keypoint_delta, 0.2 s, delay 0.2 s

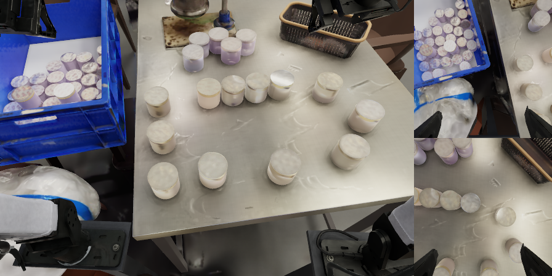R 247 307 477, -11 89 44, 97 -1 25, 92. L -316 251 388, 2 86 51, 100 2 -6, 92. Camera 565, -2 83 55, 100 3 0

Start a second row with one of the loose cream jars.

R289585552482495476464495523
